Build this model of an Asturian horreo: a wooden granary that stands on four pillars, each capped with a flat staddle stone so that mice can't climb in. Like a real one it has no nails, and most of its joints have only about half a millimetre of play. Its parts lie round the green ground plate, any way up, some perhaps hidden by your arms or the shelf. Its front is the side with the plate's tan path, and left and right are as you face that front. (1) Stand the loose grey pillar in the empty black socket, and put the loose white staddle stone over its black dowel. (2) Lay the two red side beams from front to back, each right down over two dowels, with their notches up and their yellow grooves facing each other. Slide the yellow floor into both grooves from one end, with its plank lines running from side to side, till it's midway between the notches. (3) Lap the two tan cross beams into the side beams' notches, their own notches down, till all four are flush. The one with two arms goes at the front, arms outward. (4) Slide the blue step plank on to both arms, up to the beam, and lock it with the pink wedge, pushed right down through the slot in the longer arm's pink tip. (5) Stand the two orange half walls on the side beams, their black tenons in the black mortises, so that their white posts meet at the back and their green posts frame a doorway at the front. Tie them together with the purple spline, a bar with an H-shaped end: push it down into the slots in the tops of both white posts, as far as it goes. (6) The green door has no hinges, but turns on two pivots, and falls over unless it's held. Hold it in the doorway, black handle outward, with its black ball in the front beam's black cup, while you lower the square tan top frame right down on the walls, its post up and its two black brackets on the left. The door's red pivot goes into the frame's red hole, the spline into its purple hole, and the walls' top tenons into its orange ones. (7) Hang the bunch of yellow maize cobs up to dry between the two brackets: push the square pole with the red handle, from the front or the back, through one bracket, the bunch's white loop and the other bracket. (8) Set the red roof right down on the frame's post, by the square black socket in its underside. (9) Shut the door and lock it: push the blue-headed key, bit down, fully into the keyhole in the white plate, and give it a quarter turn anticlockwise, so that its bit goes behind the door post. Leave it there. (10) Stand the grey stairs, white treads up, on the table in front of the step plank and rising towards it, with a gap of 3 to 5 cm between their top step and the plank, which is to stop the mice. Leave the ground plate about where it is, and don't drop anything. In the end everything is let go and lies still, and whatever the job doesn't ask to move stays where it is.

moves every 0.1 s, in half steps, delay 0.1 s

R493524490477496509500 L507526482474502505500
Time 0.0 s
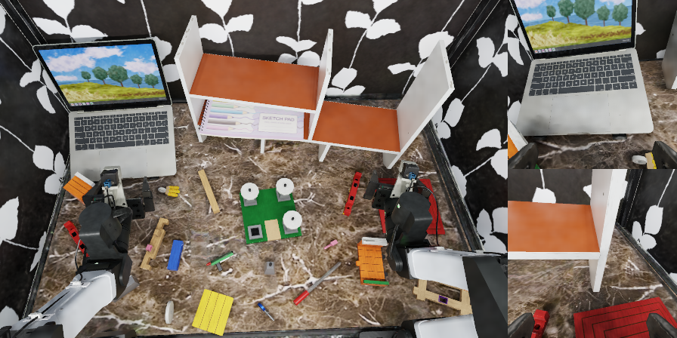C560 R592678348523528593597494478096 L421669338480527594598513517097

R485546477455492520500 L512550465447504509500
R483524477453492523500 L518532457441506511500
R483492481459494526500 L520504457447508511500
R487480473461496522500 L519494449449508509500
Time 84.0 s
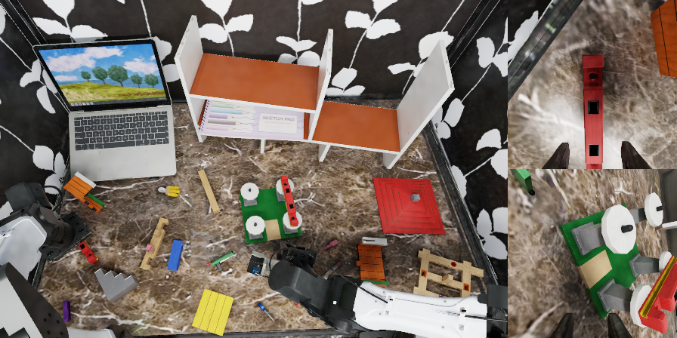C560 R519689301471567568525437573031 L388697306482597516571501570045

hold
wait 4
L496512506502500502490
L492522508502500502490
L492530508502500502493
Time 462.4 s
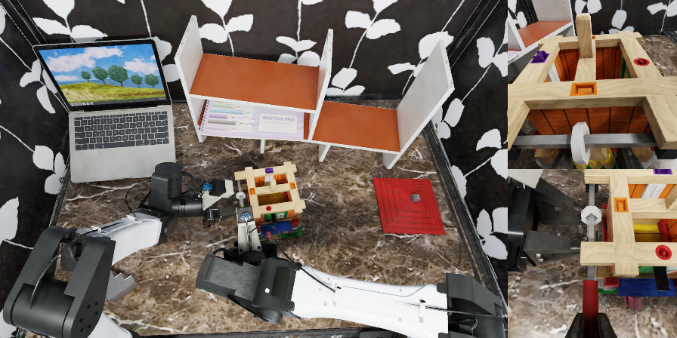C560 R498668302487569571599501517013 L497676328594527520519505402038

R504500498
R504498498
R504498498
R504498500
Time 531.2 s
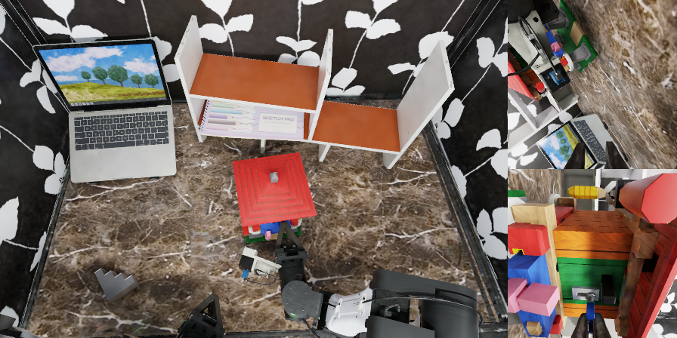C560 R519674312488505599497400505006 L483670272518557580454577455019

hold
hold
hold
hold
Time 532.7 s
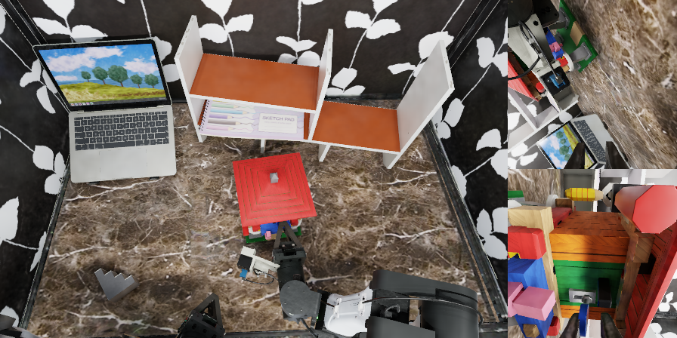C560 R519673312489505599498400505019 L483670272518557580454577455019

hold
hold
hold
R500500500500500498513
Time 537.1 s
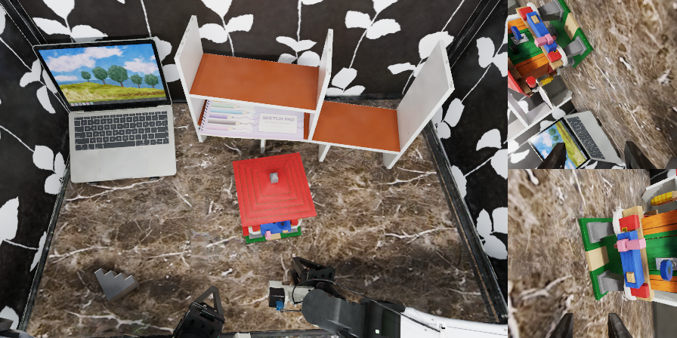C560 R528686289456564563511434574031 L479672275508562578462574445062

R533538452454500504500 L414520533457412478514
R522522469468500504500 L414518527457408474505
R513516483480500501500 L419516518459408474500
R507512490488500499500 L423516512461410472500
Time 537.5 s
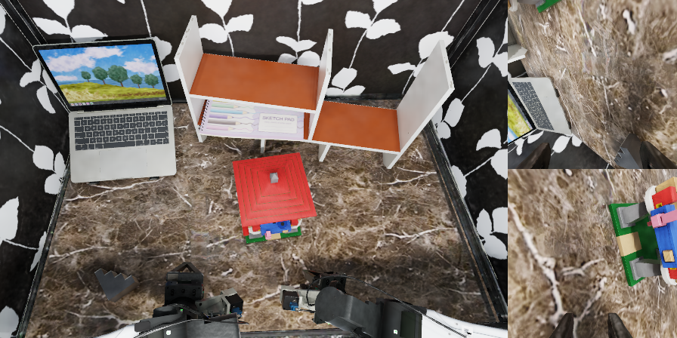C560 R532688284454572552514448584031 L463674283479576561505563423076

R502512492492500498500 L432512506463410472500
R502508496494500498500 L436512505463410472500
R500508496 L442510507466410470500
R500508498 L443510509468410468500
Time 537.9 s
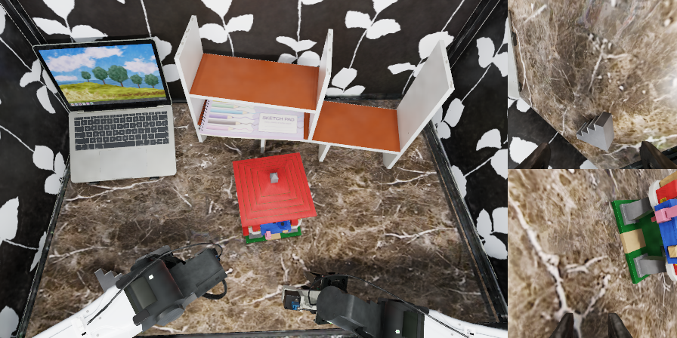C560 R533689283454573551514449585031 L450675287465588533552548429076

R498506498 L446510507472410466500
L448510507474410467500
L450514503476408465500
L450516501480406463500
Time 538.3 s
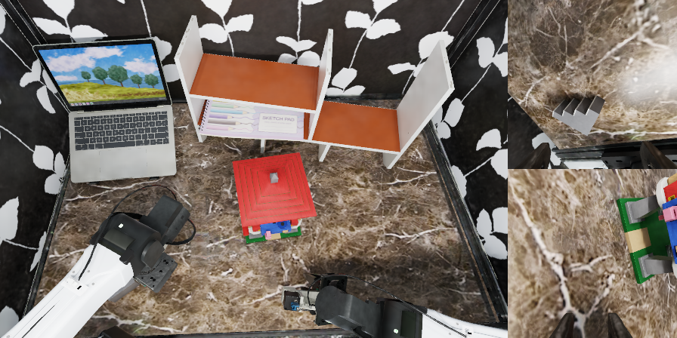C560 R533690283455574549513451586031 L437677290469595504587530462076

L450518495482406463500
L452518491484404463500
R498496502 L455520488486404463500
R498496502 L455520486488404463500
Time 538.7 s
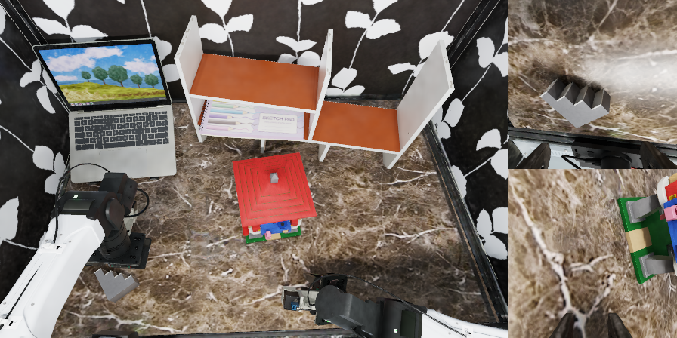C560 R533690283455574549513451586031 L425680289487598484598514512076

R498496502 L455522486492408466500
L454520492496412470500
R498496500 L468536494499436478500
R498496500 L482550497503458486500
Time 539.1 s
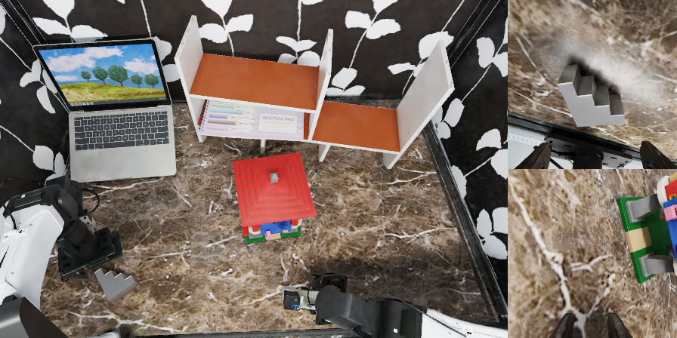C560 R533690283455574549513451586031 L415685285509597479583505556076

L505554490501480490500
L519554477495490490500
L517536483496494492500
L511522491498496492500
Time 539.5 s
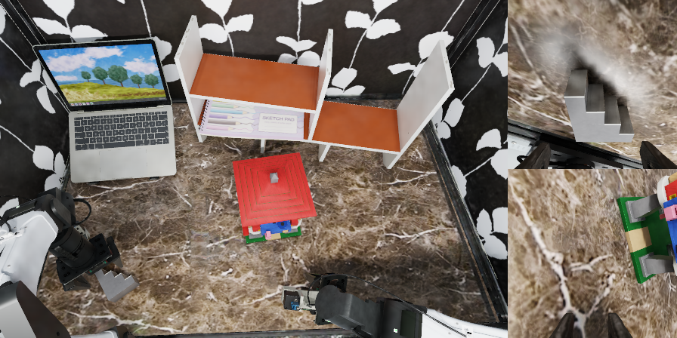C560 R533690283455574549513451586031 L416692283513597478579504561076

L508512498500496494500
L508510496500496494500
L508508494498498494500
L510508495498498494500
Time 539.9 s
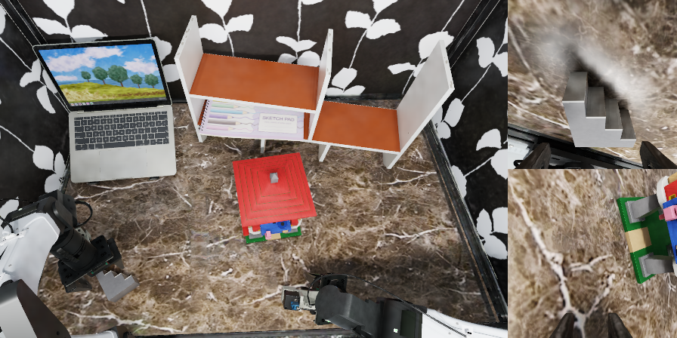C560 R533690283455574549513451586031 L415692283513597479579503562076

L508506494498498494500
L506504496
L502502498
hold
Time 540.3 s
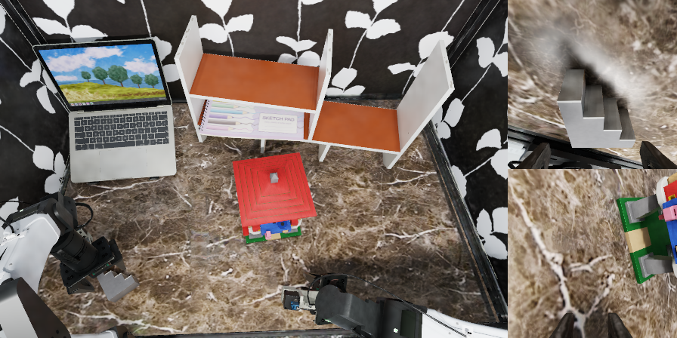C560 R533690283455574549513451586031 L416693283515596478578501562076

hold
hold
L502514496500500500491
L504524492500500500491
L504530492500502500494
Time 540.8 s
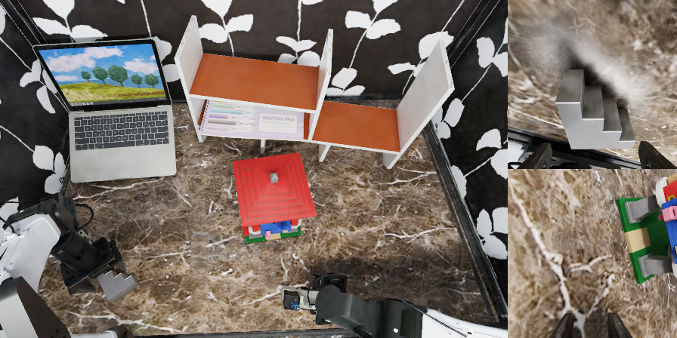C560 R533690283455574549513451586031 L417695281516596478578501563069

L502528498
L500522504
L500516506
L500514506
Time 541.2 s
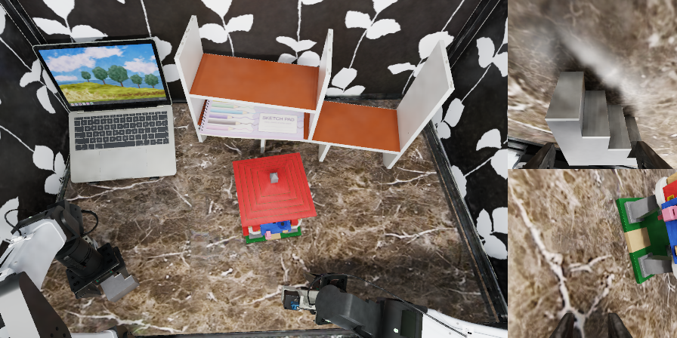C560 R533690283455574550513451586031 L418699280516596477578501562068

L500516504
L502518502
L502514502
L500508504
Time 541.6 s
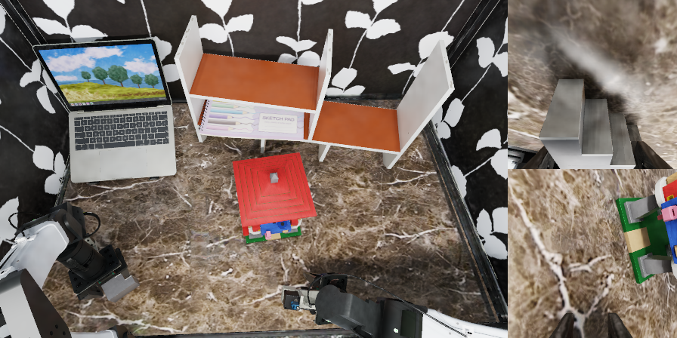C560 R533690283455574550513451586031 L418701280516596478578501563068

L500504504
L500502504
hold
hold
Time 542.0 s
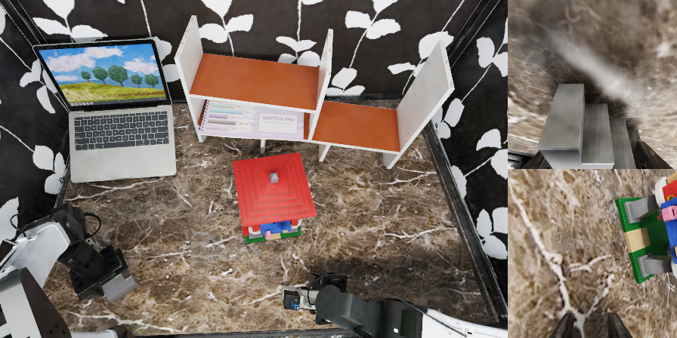C560 R533690283455574550513451586031 L418702280516596478578501563068

L502500502500502502468
L500500502500500502468
L500500500500500502479
L500500500500500502486
